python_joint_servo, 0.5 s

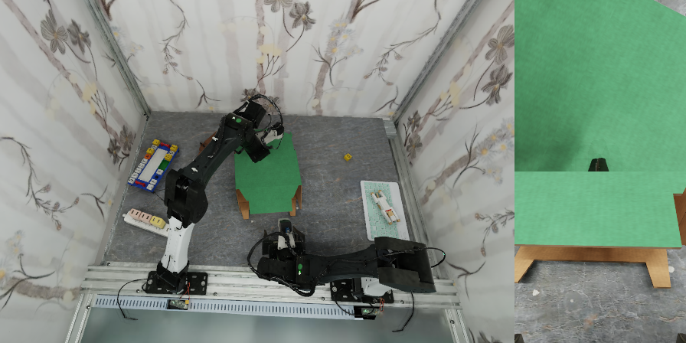R joints 86 88 37 -11 59 62, 163 -32 81, 87 17 -46, 17 -98 -4, 94. L joints -29 123 122 -66 15 26, 418 34 160, 18 -37 -91, -86 -52 4, 0. Camera -122 33 974, 50 2 -86, 4 -100 0
right.servo_j([1.503, 1.530, 0.640, -0.192, 1.037, 1.079])
right.gripper.move(0.094)
left.servo_j([-0.511, 2.145, 2.122, -1.155, 0.260, 0.461])
left.gripper.move(0.000)

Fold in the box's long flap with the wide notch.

right.servo_j([1.509, 1.646, 0.703, -0.109, 1.186, 1.022])
left.servo_j([-0.501, 2.140, 2.128, -1.142, 0.234, 0.452])
